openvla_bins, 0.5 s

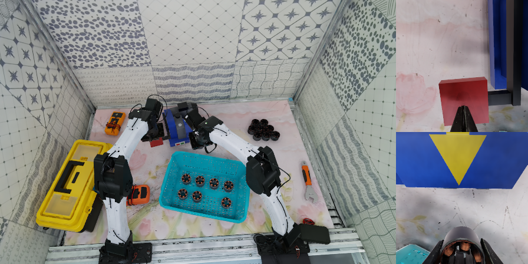R 8 51 1043, -9 26 96, 95 -25 16, 42. L -203 23 1045, -6 30 95, 98 -16 11, 2. Camera 995, -1 -56 -83

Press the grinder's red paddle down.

128 128 128 128 128 128 85 128 128 128 128 128 128 5
